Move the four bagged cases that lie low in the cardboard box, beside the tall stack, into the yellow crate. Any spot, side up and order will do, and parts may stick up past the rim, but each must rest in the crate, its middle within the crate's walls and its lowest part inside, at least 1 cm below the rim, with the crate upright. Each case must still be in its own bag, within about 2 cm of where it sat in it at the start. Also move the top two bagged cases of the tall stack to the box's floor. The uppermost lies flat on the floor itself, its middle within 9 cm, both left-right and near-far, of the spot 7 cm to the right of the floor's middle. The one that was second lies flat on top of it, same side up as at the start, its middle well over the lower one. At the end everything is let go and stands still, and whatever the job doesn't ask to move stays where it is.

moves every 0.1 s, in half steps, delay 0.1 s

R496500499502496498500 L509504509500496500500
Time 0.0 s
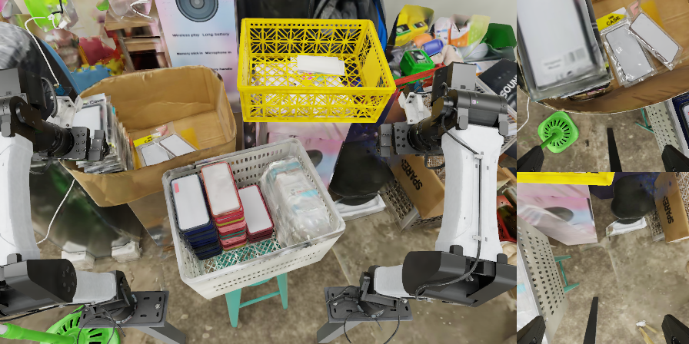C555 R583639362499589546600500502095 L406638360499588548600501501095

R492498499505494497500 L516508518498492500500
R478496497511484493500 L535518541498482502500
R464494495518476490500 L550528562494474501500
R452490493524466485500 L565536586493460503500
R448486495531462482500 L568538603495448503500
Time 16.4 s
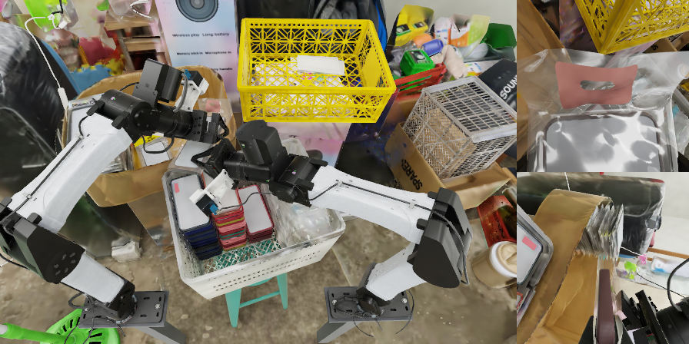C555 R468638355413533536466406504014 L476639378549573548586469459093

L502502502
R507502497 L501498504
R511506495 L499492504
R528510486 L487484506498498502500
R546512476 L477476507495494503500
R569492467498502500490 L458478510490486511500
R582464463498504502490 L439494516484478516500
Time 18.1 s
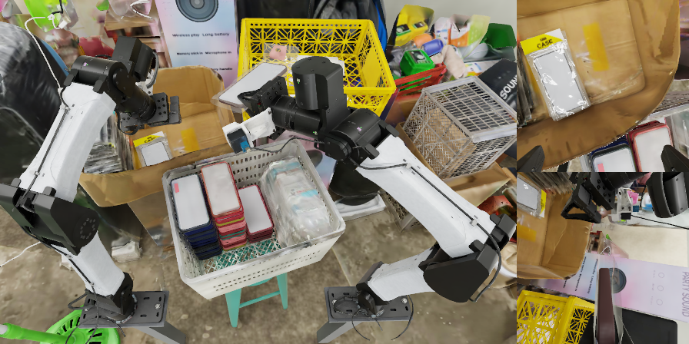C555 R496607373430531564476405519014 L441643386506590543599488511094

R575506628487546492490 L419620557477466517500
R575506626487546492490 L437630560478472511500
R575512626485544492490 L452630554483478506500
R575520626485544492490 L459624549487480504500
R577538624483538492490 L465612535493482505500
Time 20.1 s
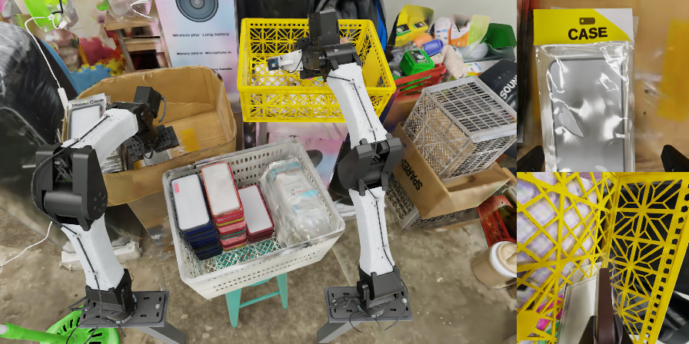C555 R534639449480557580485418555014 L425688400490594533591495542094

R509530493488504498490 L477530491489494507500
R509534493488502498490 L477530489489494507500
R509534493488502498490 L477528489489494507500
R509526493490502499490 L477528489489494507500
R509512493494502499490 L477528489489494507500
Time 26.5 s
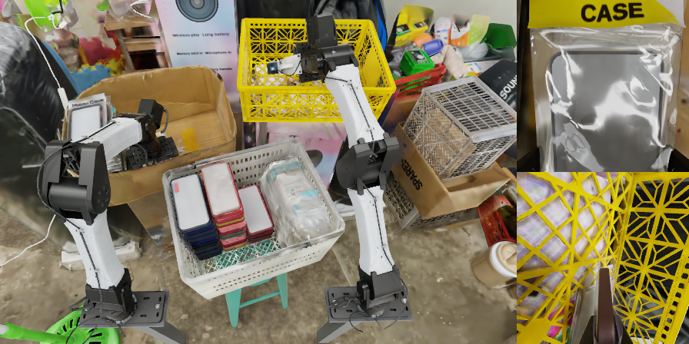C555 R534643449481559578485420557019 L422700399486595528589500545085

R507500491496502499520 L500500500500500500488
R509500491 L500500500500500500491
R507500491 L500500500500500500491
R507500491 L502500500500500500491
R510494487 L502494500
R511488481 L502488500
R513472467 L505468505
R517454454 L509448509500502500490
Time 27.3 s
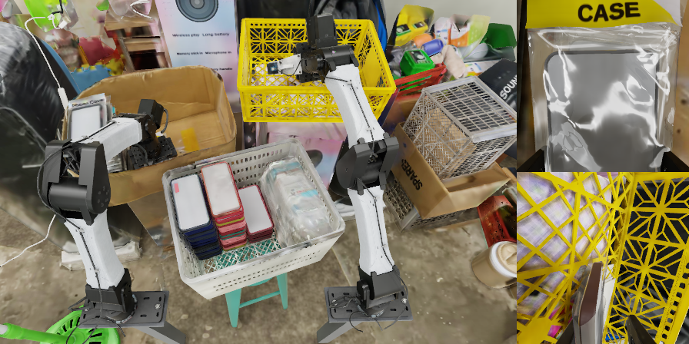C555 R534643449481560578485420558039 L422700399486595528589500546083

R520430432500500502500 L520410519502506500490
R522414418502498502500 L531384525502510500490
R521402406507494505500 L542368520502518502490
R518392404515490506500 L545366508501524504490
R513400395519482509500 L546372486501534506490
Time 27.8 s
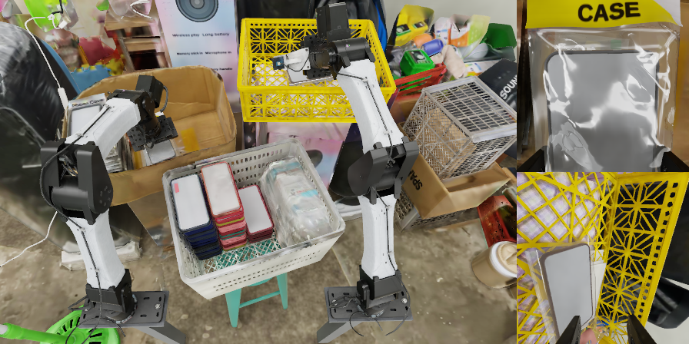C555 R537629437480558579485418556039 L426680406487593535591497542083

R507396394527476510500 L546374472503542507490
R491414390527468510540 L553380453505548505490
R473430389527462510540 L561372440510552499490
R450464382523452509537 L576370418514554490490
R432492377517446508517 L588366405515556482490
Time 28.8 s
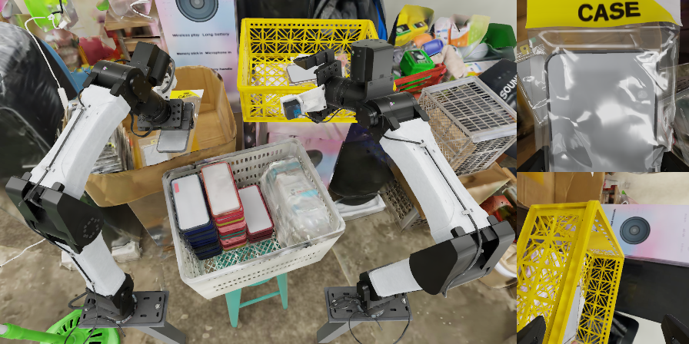C555 R522615389436535569477406526094 L456644382519590540598485486083

R379540414518438501500 L600460393488546470490
R375544426518442501500 L575464416491536475490
R378546432518444501500 L554466431495528479490
R387542454516454500500 L533470454498518484490
R392546475514464500500 L519474466500514488490
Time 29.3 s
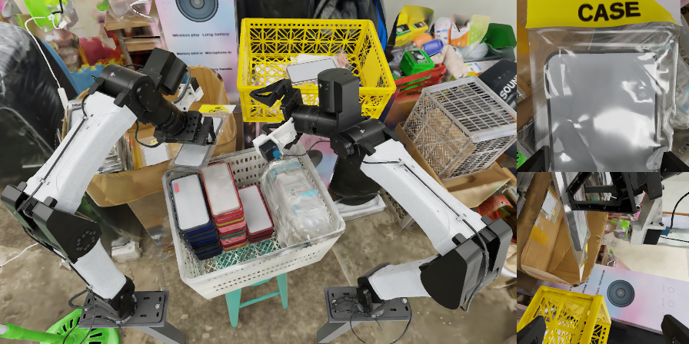C555 R498622375415528545472404507094 L470641370535589528592474470083

R403552500507476497500 L512476473502510488490
R413556512501486494500 L509476477501510490490
R431554519497494493500 L509476479503508490490
R443540520497498493500 L509474481503508490490
R461522517 L509472481503508490490
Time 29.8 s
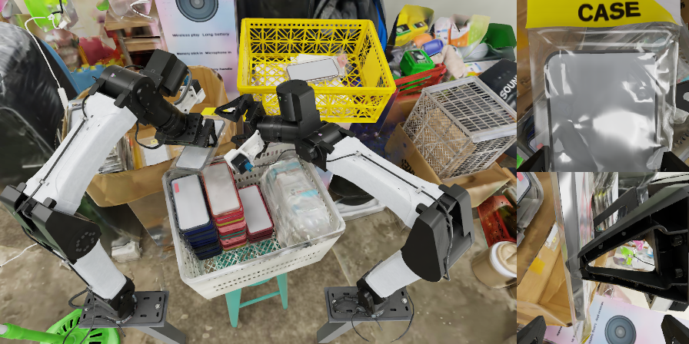C555 R482633376412531536468405504094 L470642369536589527591473469083

R474514514499500496500 L509472481503508490490
R487510508 L508472483505508491490
R491508505 L508472483505508491490
R494512499 L508472483505508491490
R494516499 L508472483505508491490
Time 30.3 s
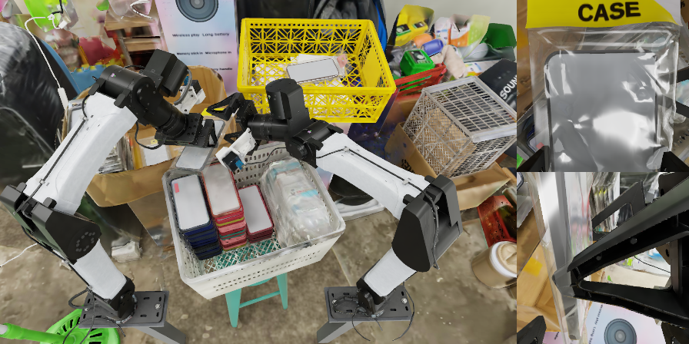C555 R479633378412531537468405503094 L470642369536589526591472469083

R494516497 L508472483505508491490
R494516497 L508472483505508491490
R494516497 L508474485505508491490
R496516497 L506482489503506494490
R496516499 L505490495
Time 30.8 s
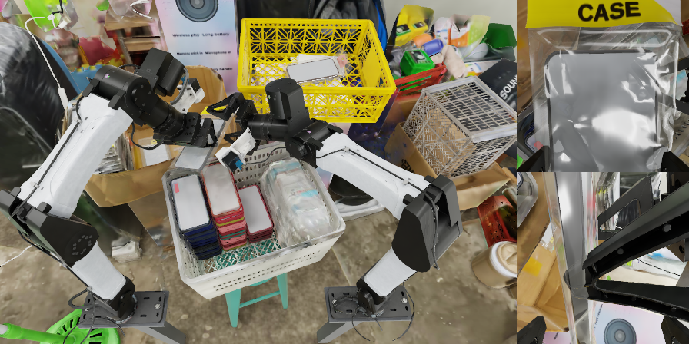C555 R479633378412531537468405503094 L471639367540588527589470466083

R496516499 L504498499
R496516499 L504498501
R496514497 L504496503
R496512497 L504496503
R498512498 L504496503
R498512498 L506496503
R498512498 L506496503
R498512498 L506496503
R498512498 L505496505
R498512500 L505496505
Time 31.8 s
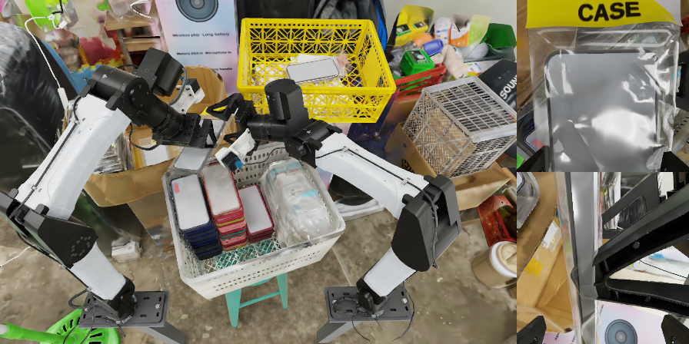C555 R479634378412531536468405504094 L470639366540588527589470466083

R498510500 L503498505
R498506500 L504500503
L504500503
L504500503
L504500503
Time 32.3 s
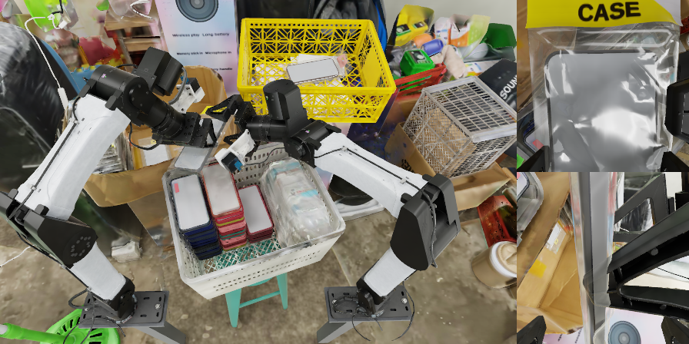C555 R478635378413533536467406505094 L471638366540588527589470466083

L504500503
R500502500500500500460 L504500503
R500502500500500500460 L504500503
R500502500500500500460 L503500505
R500502500502500500460 L501502504
R500502500502500500461 L502504502
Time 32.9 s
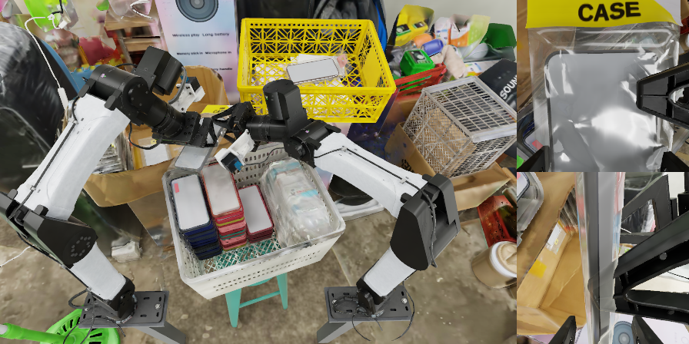C555 R478635378413533536467406505027 L471637366541587528589469465083

R500502500502500500480 L502508502
R500500500502500500493 L502508502
R500500500500500502493 L502508502
R500500500500500502493 L500508502
L500508502498500500514
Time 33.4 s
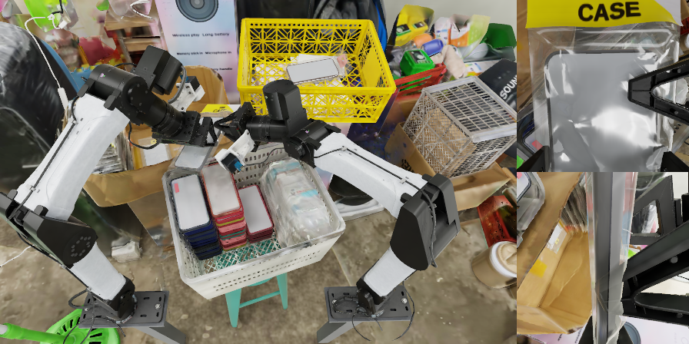C555 R478635378413533536466406504014 L471637366541587528589469465083

L500508502498500500512
L502508502498500502510
L499508504
L499508504
L499508504
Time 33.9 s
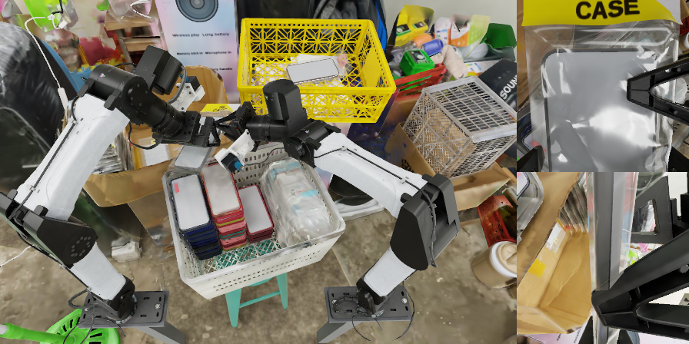C555 R478634378412532536467406504014 L471637366541587527588469465093

R505506497 L497504504
R509510495 L495500503
R524510487 L485492508499496504500
R539504481 L474488511499492506500
R563476468502502502490 L451492519501482510500
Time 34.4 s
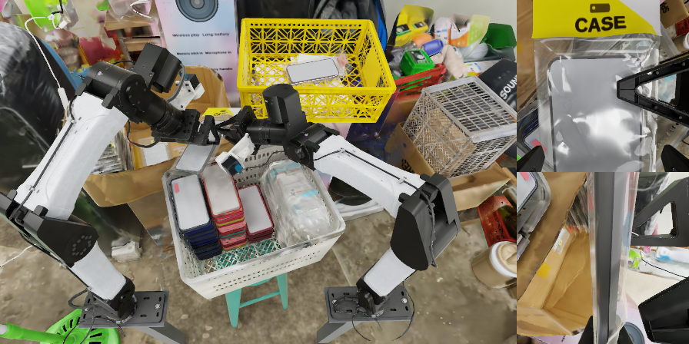C555 R480640377413535535465407507014 L471634366542586528588469465093

R582446461503504505490 L427500528502470514500
R588408466501508506490 L404514539503458521500
R587394472497512506490 L393518543507452523500
R579394495489518505490 L386528547505448525500
R577390515485524504490 L384534552504446527500
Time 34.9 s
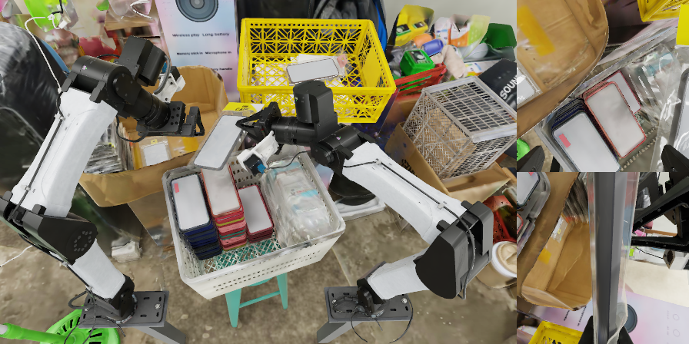C555 R495625374415531543469405507014 L458635372528589536596477482093

R584408538484532502490 L384544562502444527500
R589432553482538499490 L385556569498444526500
R596472580480544495490 L388572575494444525500
R597500599479548491490 L392588580488446525500
R604510610481550491490 L404606581487454522500
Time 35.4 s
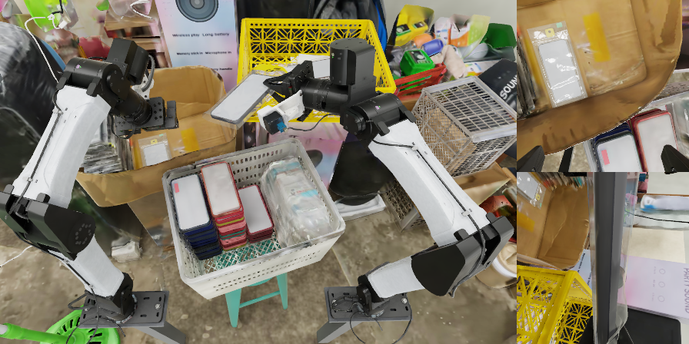C555 R511608387426531560475405518014 L439644384505592540599490512093

R607502612485552492490 L412616578485460518500
R608492608489552494490 L427626573486470512500
R606484606491552495490 L440628570487476508500
R603490603491550495490 L449624559491482505500
R603500603489548494490 L457618550495486505500
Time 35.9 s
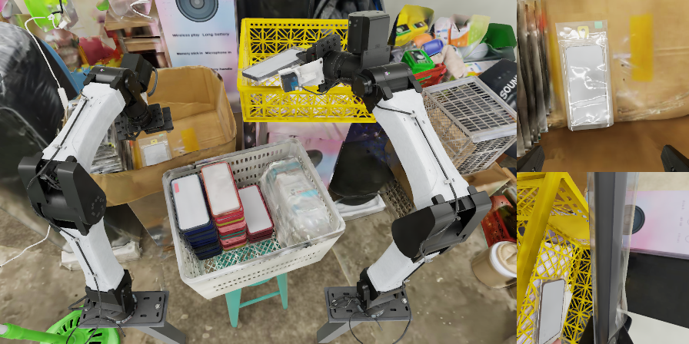C555 R531607410450537578480407531014 L428667397494595529596497528093

R593524602487542494490 L463608533499488506500
R584544603485536494490 L466598526505492505500
R571568599483528494490 L467594518507492507500
R561580597483522494490 L466592515509492507500
R550584586483518494490 L467576518511494508500
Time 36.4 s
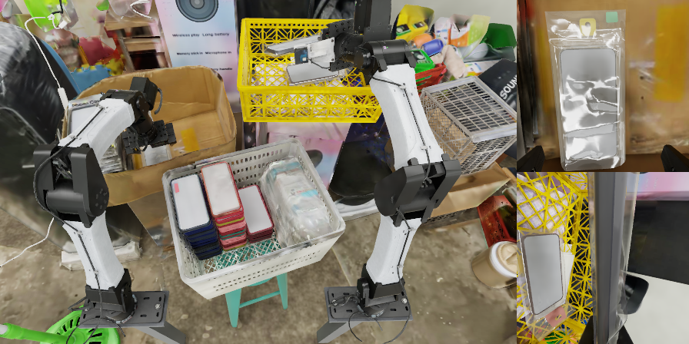C555 R545616433468544584485410542014 L425686399493596527595498531093

R542578575485514494490 L467566518513494508500
R532574559485514494490 L467548516511494508500
R526570546487514494490 L468538512509494509500
R521564535487512494490 L471522508507494509500
R520558529489512494490 L473518502503494508500
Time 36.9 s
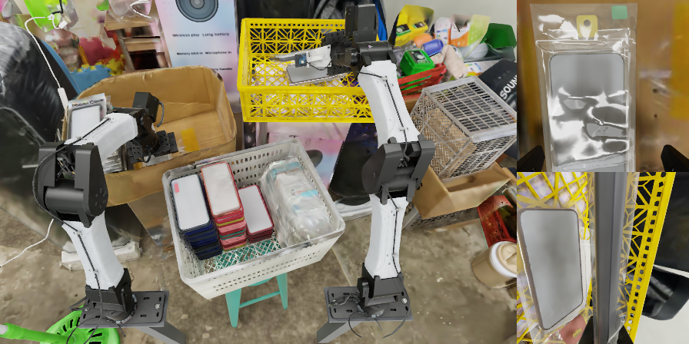C555 R549633445476554581485416552014 L424694401493594533595496531093

R517540523490510497490 L474516498499494508500
R516526514492508497490 L473516494499494508500
R515508508496506497490 L473516492497494508500
R514500502 L473516492497494508500
R512500500 L473516490497494508500
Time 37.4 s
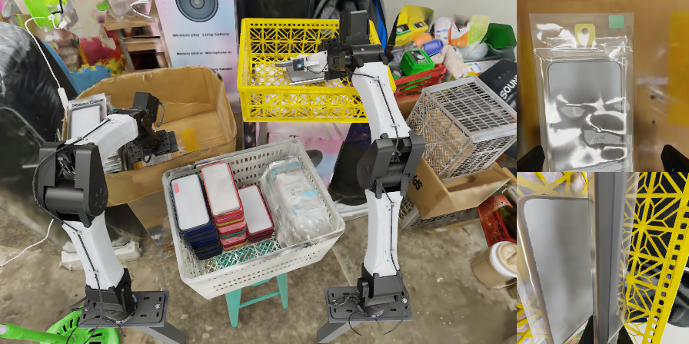C555 R550639449479557580486418555014 L424694402493593535595495531093

R512502500 L473518490497494508500
R510504499 L473518490495494507500
R512506500 L473516488495494507500
R510506499 L473516488495494507500
R512506500 L473516488495494507500
R510506499 L473516488495494507500
R510506499 L473516488495494507500
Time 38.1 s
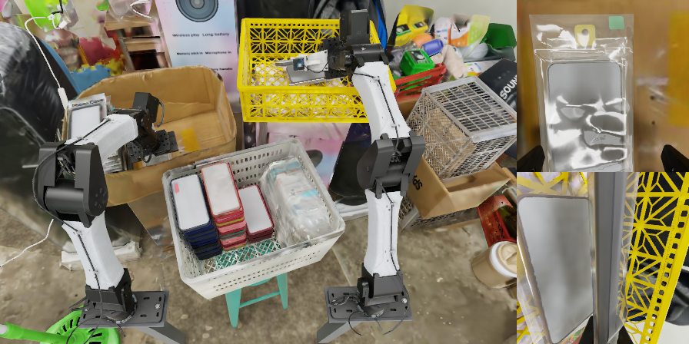C555 R550638449480557580486418555014 L424694403493593535595495531093

R510506499 L477516489495496507500
R510506499 L485514492497498506500
R512506500 L493508495
R512506500 L496506497
R512506500
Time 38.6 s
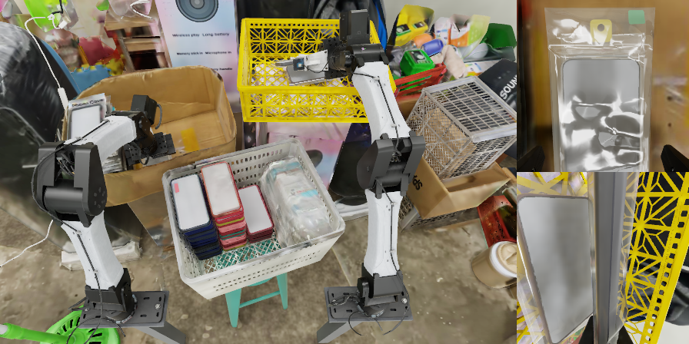C555 R550638449480557580486418555014 L421696401490594533594499533093

R510506499
R510506499
R508504499
R508504499
R506502499
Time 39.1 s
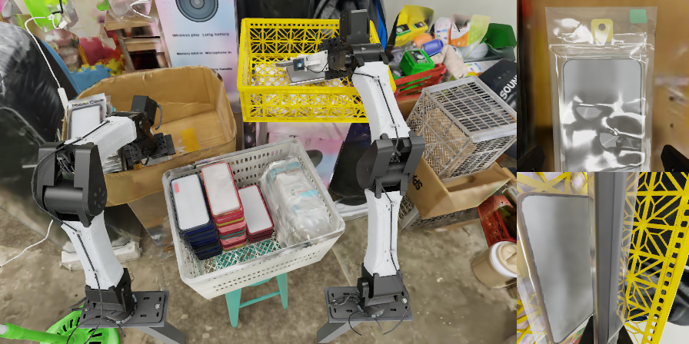C555 R550639448480557579486418556014 L421696401490594533595499533093

R506502501
R506500501
R504500501
R504500501
R504500501
R504500501
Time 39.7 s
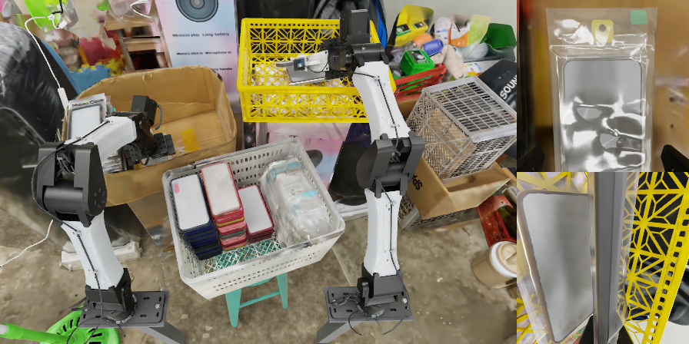C555 R551639448481558579486418556014 L421697401490594533594499533093

R504502501 L500502500
R504500501 L502504500
R504500501 L502510500
R504500501 L502516500
R504502501 L502516502
R504502501 L502518502
R504500501 L501520504
L502522502
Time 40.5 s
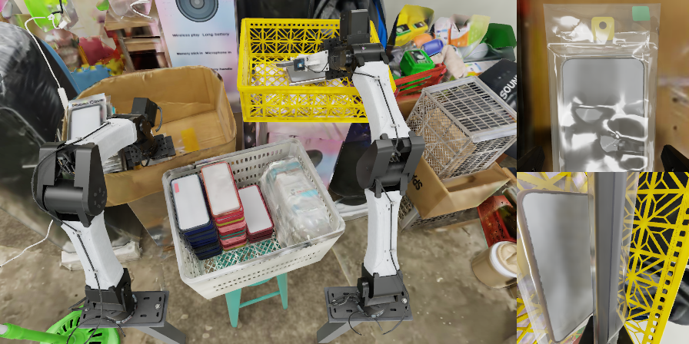C555 R551639448481558579486418556014 L421698401490593534594499533093

L502524502
L502524502
L502522502
L502524502
L502526502
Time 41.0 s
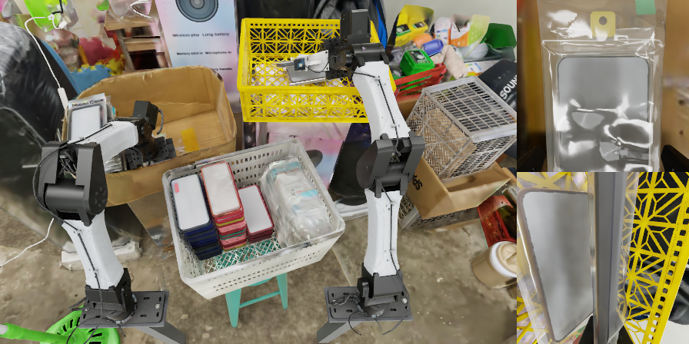C555 R551639448481558579486418556014 L421701401490593534594499533093

L502526500
L502526500
L502526502
L502522502
L502518502
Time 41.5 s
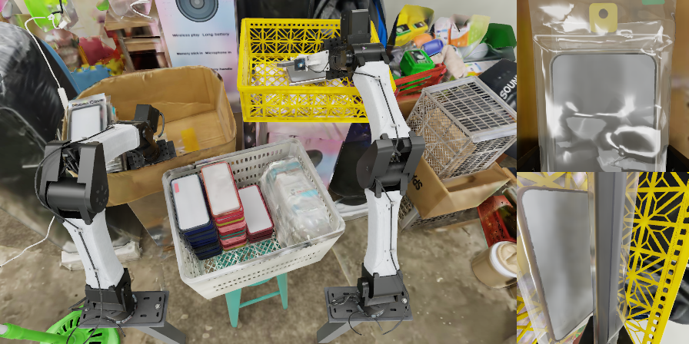C555 R551639448481558579486418556014 L421704401490593534594499533093

L502514502
L502510502
L502510500
L502510500
L502510500
L502510500
L502510500
L502510500
L502508500
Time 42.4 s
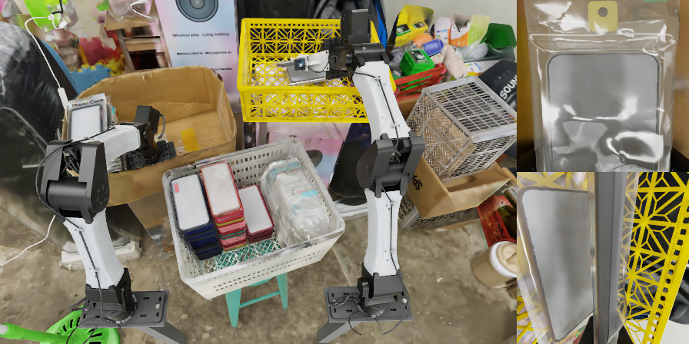C555 R551639448481558579486418556014 L421706401490594534594499533093

L502504500
hold
hold
hold
R500500500500500500526 L502498500500498500477
R500500500500500500526 L502498500500498500477
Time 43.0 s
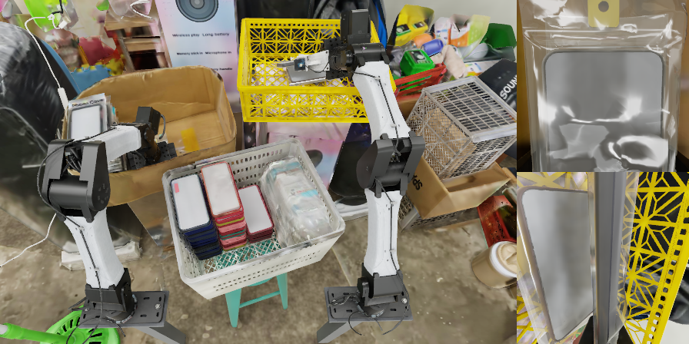C555 R551639448481558579486418556019 L421706401489594533594499533084

R500500500500500500520 L502498500500498500487
L502498500500498500490
L502498500500500500490
L502498500500500500490
R501496494 L504494501
R501490490 L504488503
R506474475 L507470505
R510458459 L511452508
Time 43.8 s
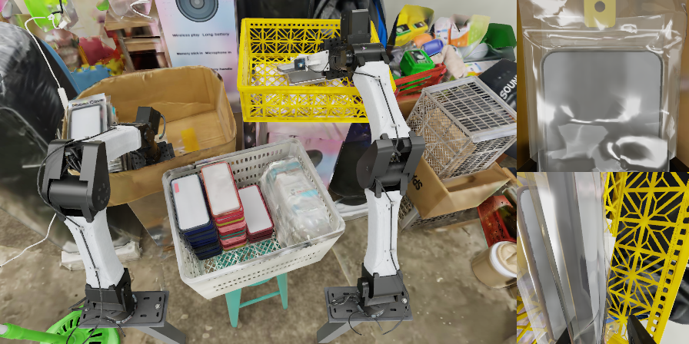C555 R551639448481558579486419556039 L421706401489594533594499533081

R507434438502500500500 L520418513
R503408420506498503500 L528392518502502500490
R486386401514492504500 L542366516504506501490
R469378393519488507500 L550354507502508500490
R447384386523482507500 L550350491504510501490
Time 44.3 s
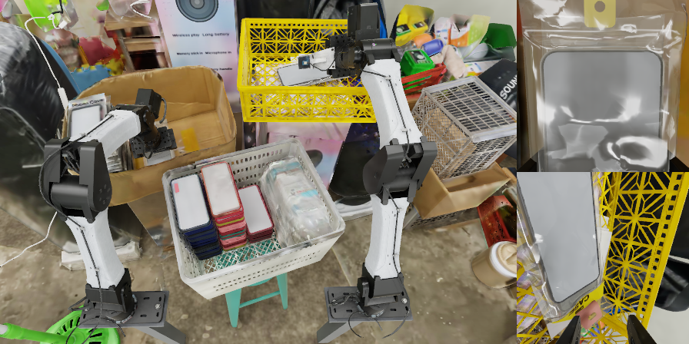C555 R553628436481557580486418556039 L425689407490593536595499530081

R423386388527476510500 L546350478506512501490
R411406384527468512540 L544356462506518501490
R414422383527464512540 L545348454510522499490
R419452375524458514537 L555348441515532496490
R417468369522450513517 L564354430517538492490
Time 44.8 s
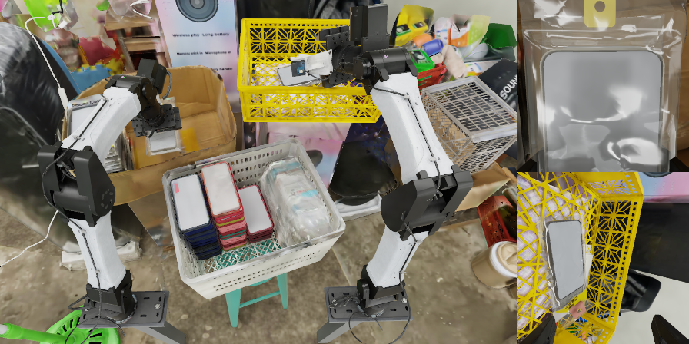C555 R541615417467548582483412544082 L433668405493591540598498522081

R412482362523442511509 L579378414514544486490
R407486360525438512500 L590394408511548481490
R398496366527434510500 L601416399505550477490
R390504375527434510500 L608434392498552473490
R381514396527436508500 L613452385492552471490
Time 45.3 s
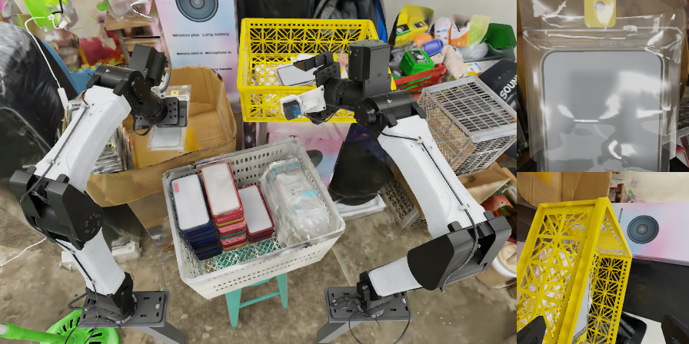C555 R523618390437538568476408530094 L450648390512588546599490494081

R377522410527436506500 L616460379488550470490
R376526422528440504500 L607466386488546470490
R379526428528444504500 L596464394490540472490
R384524449526452504500 L570468419491532477490
R389528468522462503500 L551470437495524479490
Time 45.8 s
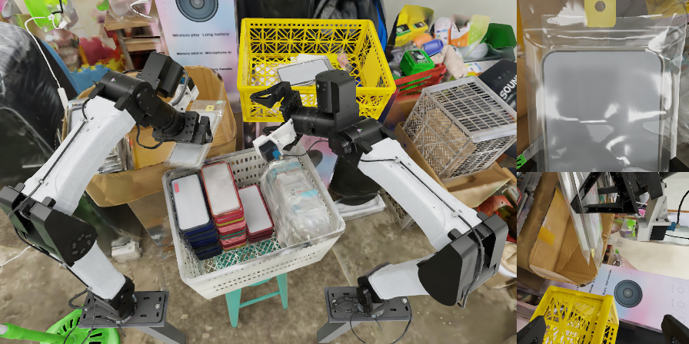C555 R498626376416531545470405510094 L468644373534588533592476470081

R404532493514476502500 L530474456496516485490
R415534504510484501500 L519474466500512488490
R432528511506492499500 L514474472501508490490
R445520515504496499500 L512472475503508490490
R462500511506498499500 L511472477503508490490
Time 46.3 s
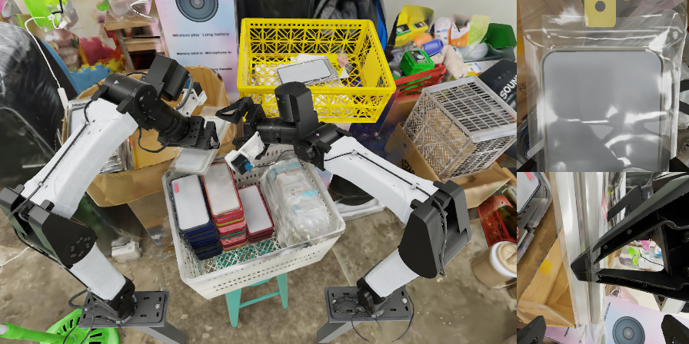C555 R482637378413534535466406508094 L471644370537588530591473468081

R475490505508500501500 L511472477503508490490
R486486498508500501500 L511472477503508490490
R491488495506498503500 L511472477503508490490
R493488495506498503500 L511472477503506490490
R493488495506498503500 L511472477503506490490
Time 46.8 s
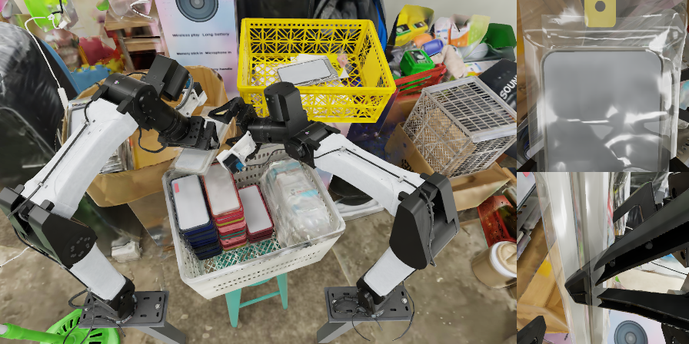C555 R479638379413535536466406507094 L471644370537588529591472468081

R495486495506498503500 L509474481503506490490
R495486495506498503500 L506480485503506492490
R495486493506498503500 L506484487501504494490
R495486493506498503500 L506484489503504494490
R495486495506498503500 L506484489503504494490
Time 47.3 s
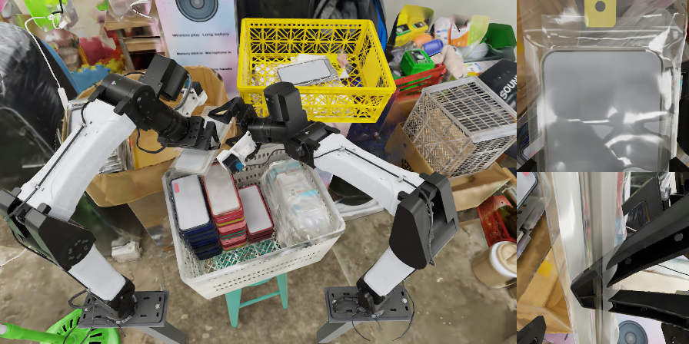C555 R479638379413535536466406507094 L472643369539587529590471467081

R495486493506498503500 L506484489503504494490
R495486493506498503500 L506484489503504494490
R495486493506498503500 L506484489503504494490
R495486493506498503500 L506484489503504494490
R495486493506498503500 L503490492
R495488493506498503500 L503496496
R497490495
R499492496 L502504500
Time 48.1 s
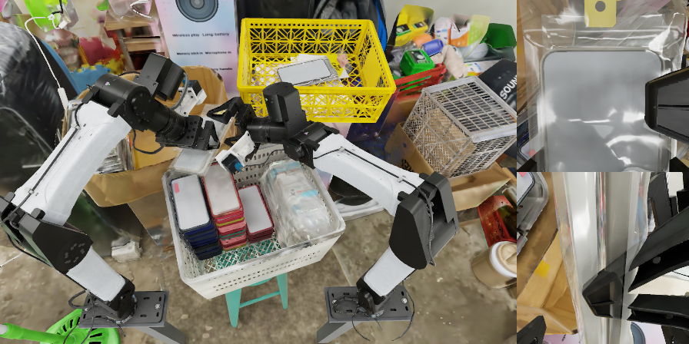C555 R478637379413533536466406506094 L472640367542586530588469465081

R500494498 L502504500
R501496496
R503496496
R503496496
R503496496
R501496496
R501496496
R503496496
R502496498502498500460
R503496496502498500460
